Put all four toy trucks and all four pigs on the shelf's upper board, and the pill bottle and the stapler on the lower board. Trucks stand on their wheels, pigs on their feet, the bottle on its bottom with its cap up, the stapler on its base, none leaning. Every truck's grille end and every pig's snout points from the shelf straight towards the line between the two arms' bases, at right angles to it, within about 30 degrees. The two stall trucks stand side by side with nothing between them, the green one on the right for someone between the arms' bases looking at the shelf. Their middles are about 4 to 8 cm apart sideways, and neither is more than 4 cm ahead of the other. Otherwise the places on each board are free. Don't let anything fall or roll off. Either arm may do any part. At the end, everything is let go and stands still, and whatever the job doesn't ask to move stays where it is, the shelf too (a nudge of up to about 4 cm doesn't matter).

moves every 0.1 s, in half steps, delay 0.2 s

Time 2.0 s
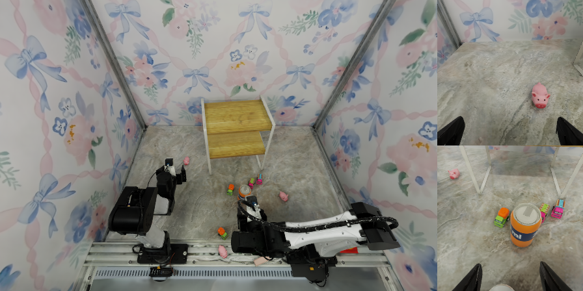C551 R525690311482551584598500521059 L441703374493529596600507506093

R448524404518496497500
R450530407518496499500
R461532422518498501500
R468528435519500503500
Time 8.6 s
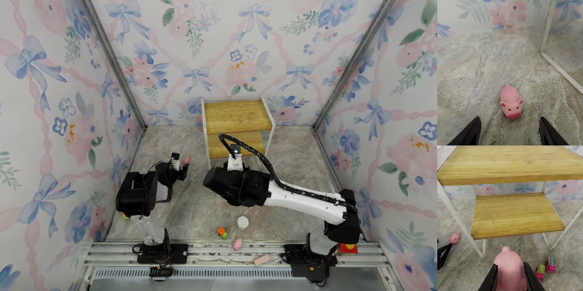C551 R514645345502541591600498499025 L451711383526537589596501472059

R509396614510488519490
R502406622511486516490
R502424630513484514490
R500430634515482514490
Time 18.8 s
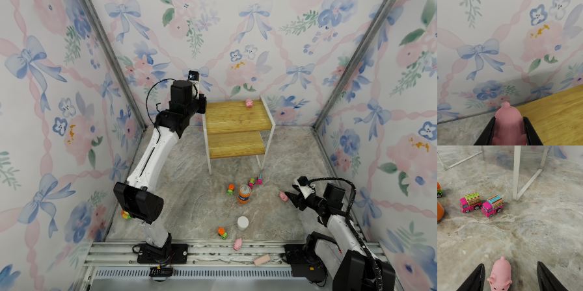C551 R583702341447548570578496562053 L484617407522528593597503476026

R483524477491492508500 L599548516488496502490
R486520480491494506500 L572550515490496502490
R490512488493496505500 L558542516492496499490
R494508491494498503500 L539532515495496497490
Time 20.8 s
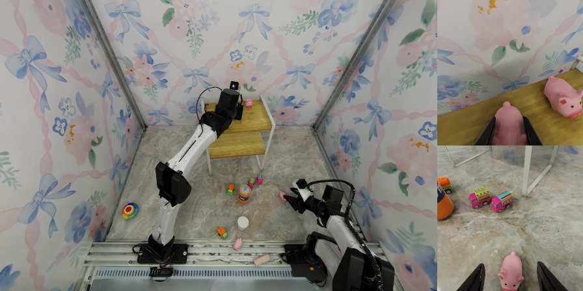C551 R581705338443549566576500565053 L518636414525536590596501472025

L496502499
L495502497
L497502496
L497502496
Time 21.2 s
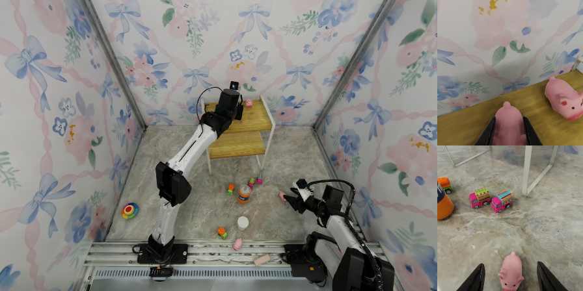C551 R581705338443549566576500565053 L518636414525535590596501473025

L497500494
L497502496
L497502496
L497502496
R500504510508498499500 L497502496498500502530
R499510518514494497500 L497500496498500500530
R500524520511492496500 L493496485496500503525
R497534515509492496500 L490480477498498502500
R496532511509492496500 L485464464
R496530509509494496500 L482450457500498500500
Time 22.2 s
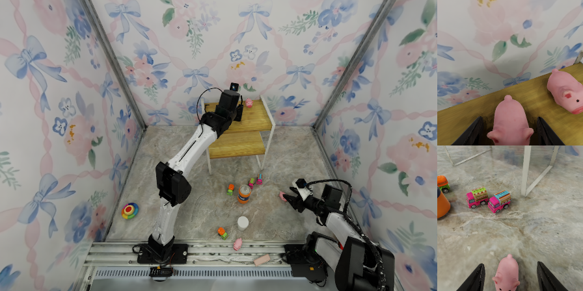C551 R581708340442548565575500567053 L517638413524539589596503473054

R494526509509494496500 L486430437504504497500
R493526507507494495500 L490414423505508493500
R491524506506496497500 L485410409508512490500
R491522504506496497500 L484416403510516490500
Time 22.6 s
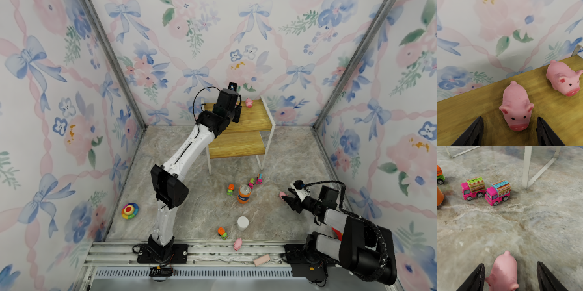C551 R581714341440548564573500568053 L514634407523542588596504473054

R491524496502498498500 L483440418509516492500
R490522492496498501500 L488454435509512494500
R492516491 L502474467508510497500
R493512493 L512486488506508497500
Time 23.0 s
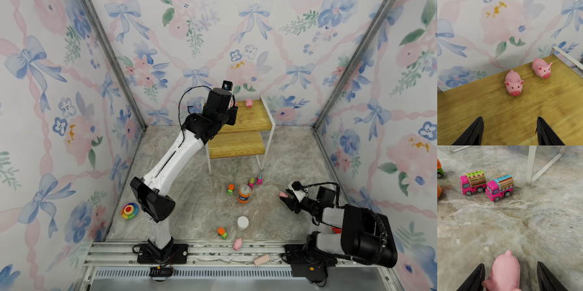C551 R580717341439548563572499570053 L509623392528539588595502469054

R493508493 L519490503506508497500
R493508493 L517490505506506497500
R495508493 L517488505506506497500
R495508493 L517488505506506497500
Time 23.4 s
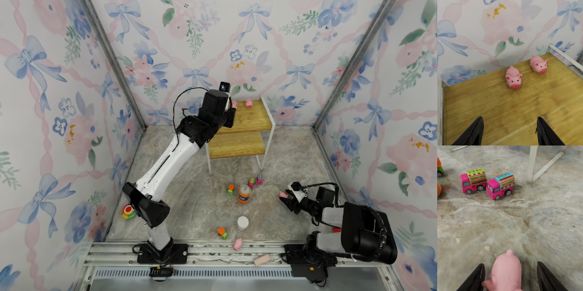C551 R580718341439548563572500570053 L508622388529539587595502468054

R495508493 L515488505506506497500
R497506496 L513488506506504497500
R500504500 L509490506506502497500
L507494505
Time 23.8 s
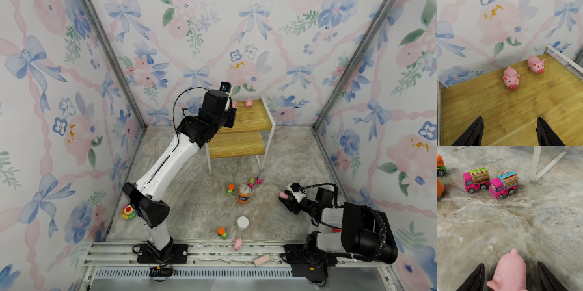C551 R579718340438548562571500571053 L509621388531539587594502466054

L505498505
L503502504
L501506504
L500506502
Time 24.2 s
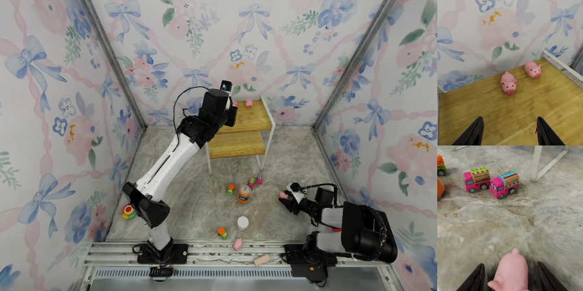C551 R579719340438549562571500570053 L510620389532536588594501465054

L498504502
hold
hold
R500500500500500500460 L494510481498492502500
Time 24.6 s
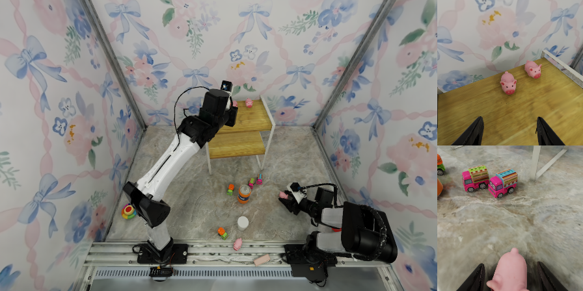C551 R579719341439549562571500570053 L510620389532536587594501465054

R500500500500500500460 L491516463497486505500
R500500500500500500465 L494528424495482505500
R500500500500500500476 L490522392496480503500
R498498490494500503476 L486520368500478498500
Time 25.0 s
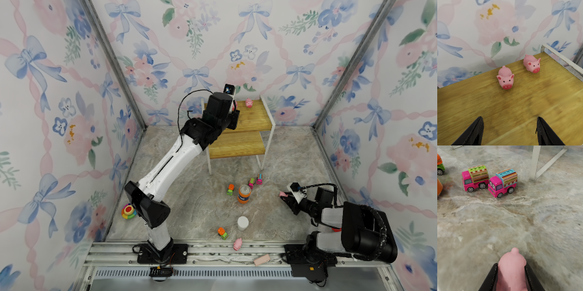C551 R579719341439549562572500570025 L512625387530539587594504466054

R494498481487500505476 L481524363501478494500
R496482480484502503490 L480544371499476494505
R501468486484504501490 L482562381497476494505
R496432511489504496490 L484574389497478494500
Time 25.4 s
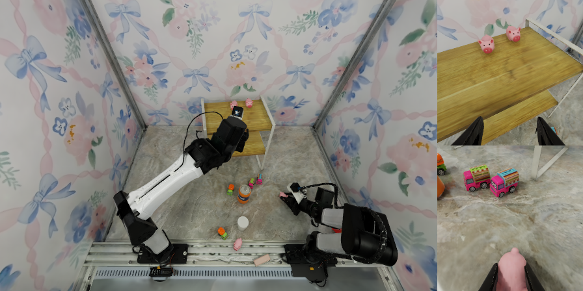C551 R579719339439550561572502570025 L516632364527542586594506467055

R485408527489504494490 L482582389499480494500
R470388536491506494490 L478584392501482494500
R468382538491512494490 L476582395503482493500
R468384534489516496490 L475582399505484493500
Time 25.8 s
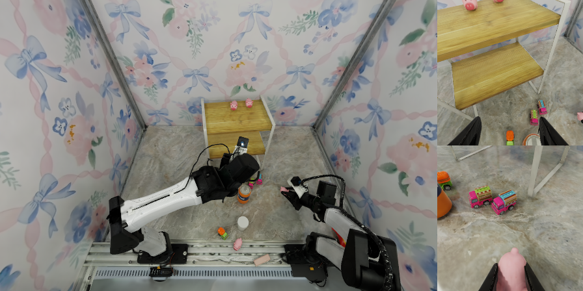C551 R577705343440551562571498571024 L520647343526546585595506468058

R470382534489520496490 L474586401507486493500
R467378532491524496490 L470590404509490494500
R467372530493526497490 L468590406509492492500
R467372530495528497490 L469588408511496492500
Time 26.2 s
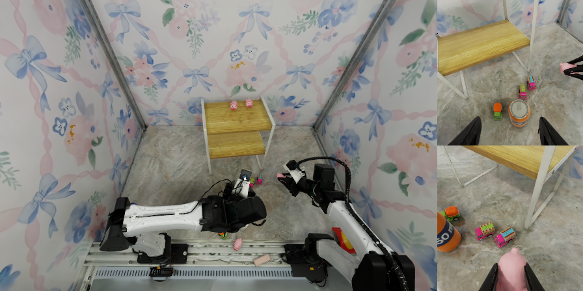C551 R570688349442552562571496570024 L522661325527546584594505467058

R471372532498528498490 L469590410513498492500
R469374530498530498490 L470600412513500494500
R469372530500532498490 L472606414513502494500
R465368533502532500490 L468606416515506491500
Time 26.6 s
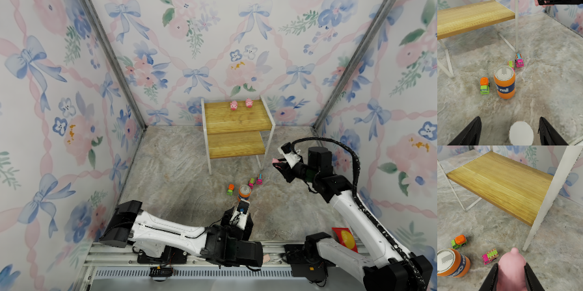C551 R559663355447552567576494565024 L521679304535545582591503460058

R466368537504534501490 L467602419514508489500
R466378549507536503490 L463590432514506489500
R466384557507538503490 L466578445512506490500
R465402576507540505490 L464558468513502492500
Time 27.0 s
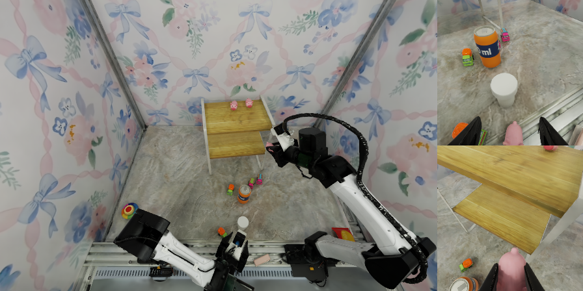C551 R548642360453551572581493558024 L519699285544543579587502451058

R465412588507542505490 L463544485515502495500
R464438604509542506490 L470518503516500499500
R462454615509542506490 L475500517516498501500
R470474611510538508490 L478488524519498503500
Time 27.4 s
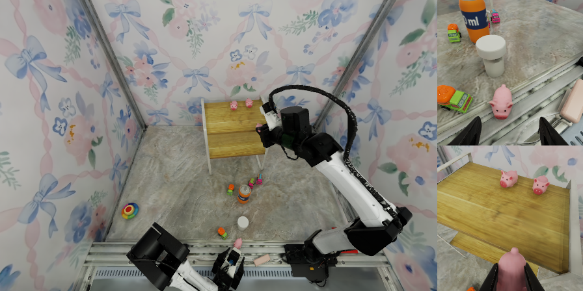C551 R537628372463549579589493546024 L517711276549542576585498447058

R475482604510534508490 L478486526519498505500
R487486584510528510490 L478486526520498507500
R491480571512524512490 L476486527522498508500
R498480555512520510490 L478488524520498509500
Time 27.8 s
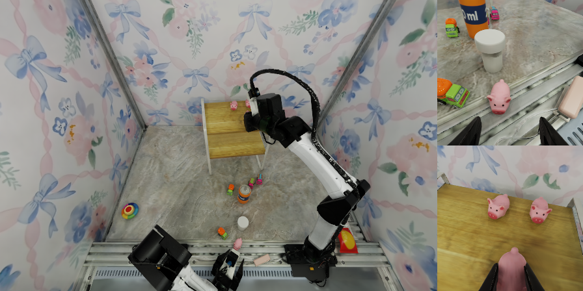C551 R529630390475548584594494532024 L517712275550541576585494448058

R499478551514516512490 L481492520516500509500
R502478542514512512490 L486496515512500510500
R503478538514510512490 L491498508507500507500
R506476531514510510490 L496498503
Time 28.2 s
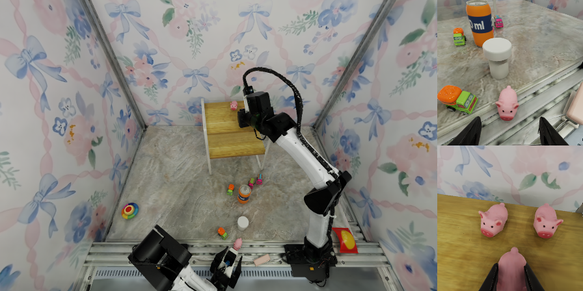C551 R526634398479548585596495526024 L515710277549537579585498448058

R507480527514508508490
R510488523511508506490
R514496522509508502490 L504502497
R515496517506508501490 L504502497
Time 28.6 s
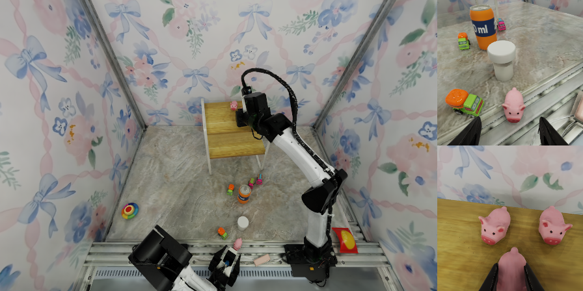C551 R524635401479546586597497525024 L514710278548535580585502448058

R517496513504506501490 L504502497
R518496511504506499490 L503500495
R518496511504506499490 L503500495
R518498509502506500490 L504500497
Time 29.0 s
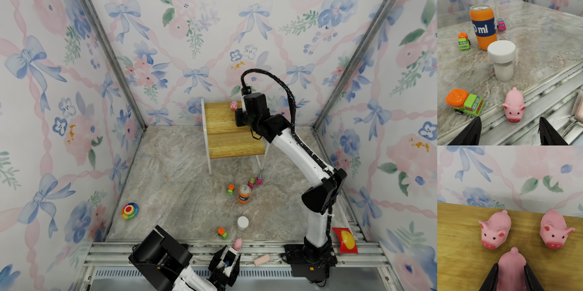C551 R524635402479544587597498525024 L514710278548535580585503448058

R518498509502506500490
R518498507502506500490
R515498505
R511498502
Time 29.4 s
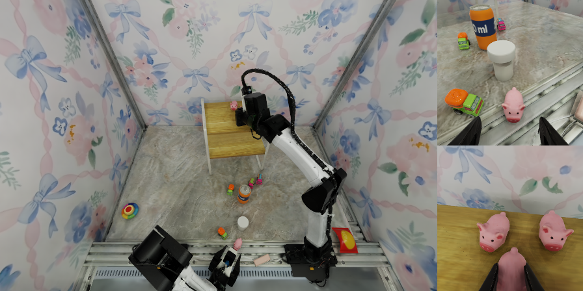C551 R524635403479544588597498524024 L514710278548535580585502448058

R508498499
R506498497
R503498495
R501498496
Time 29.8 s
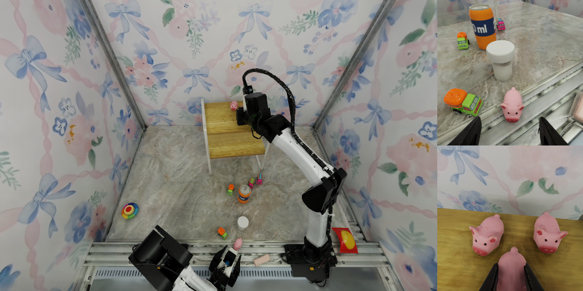C551 R525635404481543588598498522024 L514710278548535580585502448058

R501498496
R501498496
R501498496
R501498496
R499498496
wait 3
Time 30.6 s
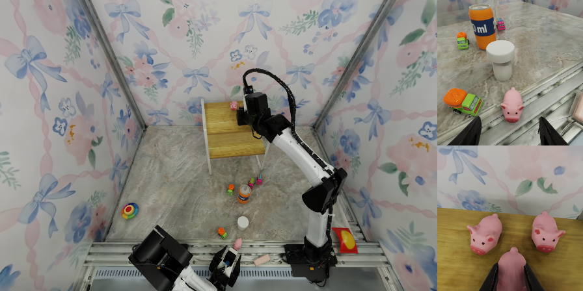C551 R526635403482543588598497522024 L514710278548535580585502448058

R500498498500500500531 L510506500495502495500
R500498498500500500531 L520512500492502489500
R502494489498500498525 L520516507494504491500
R505482485500500500500 L515518516495502495500
R509472474 L513516518
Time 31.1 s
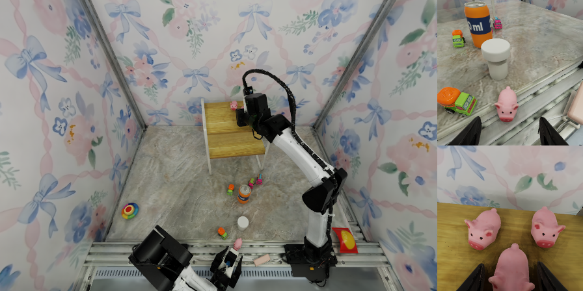C551 R526636403482545587598496522053 L516711277550536579585498447058

R514462465500502498500 L515512516498504498500
R508444454502498500500 L515512516
R498426447505494505500 L513512516
R501408429510484510500 L513512514498504498500
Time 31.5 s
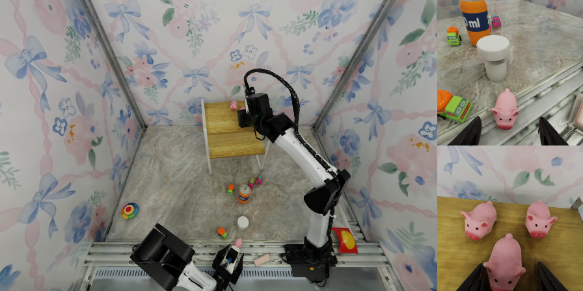C551 R529636400484549586598495521053 L518714280551536578584498446058

R509400415513476516500 L513512514
R518412411513472514500 L510512512498506498500
R517432417512468512500 L512512512
R516462442509474504500 L510512512498504500500
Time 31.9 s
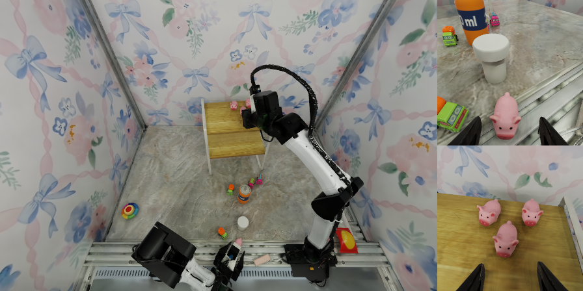C551 R531626389479548585597497526053 L519716283552536578584499445058

R513486461506480499500 L512512512
R501490486508486499500 L508514513500502500500
R491492498508490499500 L505516513
R485488505508492501500 L503518514501502504500
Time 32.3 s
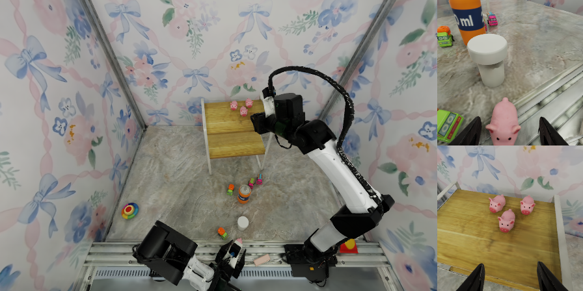C551 R537621377470546584594499534053 L521717284553536577583498444058

R485484507509492502500 L503518514
R485484507509492502500 L502516512
R485484509509494502500 L500518510501502504500
R487484508509496502500 L498516509
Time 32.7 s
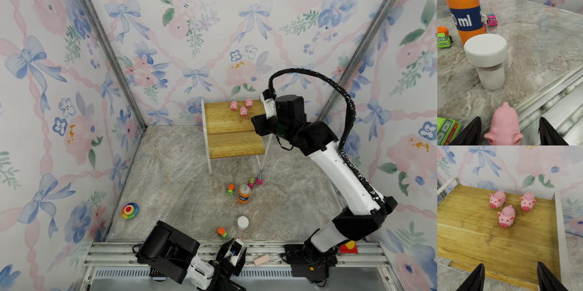C551 R537621376469547583593498536053 L522718286553536577583500444058

R489484508507496503500 L494516511503500506500
R493490507505498503500 L494512509
R495494505 L495512507
R497498505 L495510505
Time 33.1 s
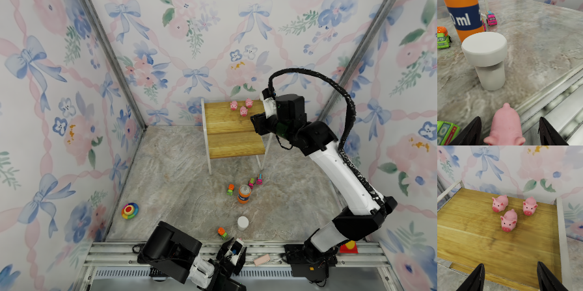C551 R536620377467544584593498538053 L522719287552536577582502443058

L495510505
R498504502 L495508505
R500504502 L495508505
R500504502 L497506505
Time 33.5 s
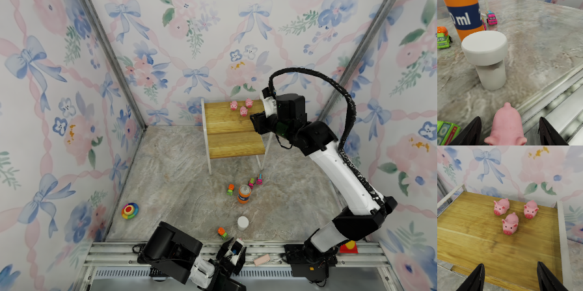C551 R536619377466542584592498538053 L522719287552536577582502443058

R498504502 L497504505
hold
hold
hold
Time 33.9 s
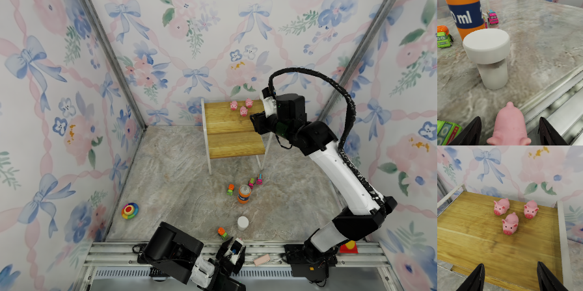C551 R536619377466543584592498538053 L521720288552536578583503444058

hold
hold
R491502475500486500500 L500502500498502500460
R483508452498470500500 L500500500498500500460
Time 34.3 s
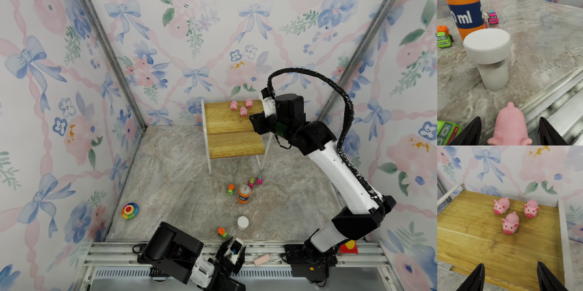C551 R535620378466543584592498538053 L521720288552536578583503444058

R485528419498454498500 L500500500498500500461
R493534394500442498500 L502500500500500500476
R507544393504440497511 L490490500503500506477
R515550404506438499511 L480482502506500513477
